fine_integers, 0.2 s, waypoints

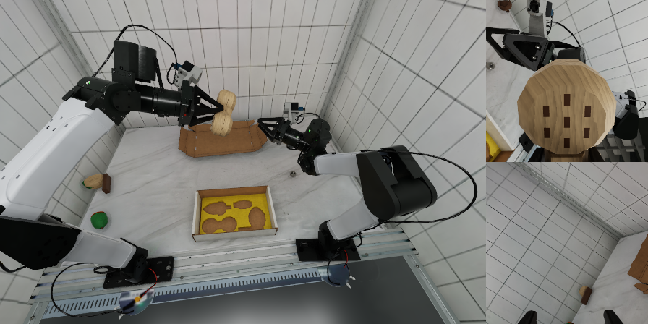R 352 -123 277, 54 82 17, 54 -18 -82, 46. L 245 19 409, 11 -94 -32, -43 -34 84, 28. Camera -164 -1 675, 66 -7 -75, -11 -99 0
35245,-12347,27670,-14647,-6,-9563,4625,24468,1884,40896,18882,-3534,4093,2763

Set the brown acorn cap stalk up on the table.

40767,-16584,25123,-16574,-173,-12158,4662,22010,3091,36716,21214,-6170,4159,1708
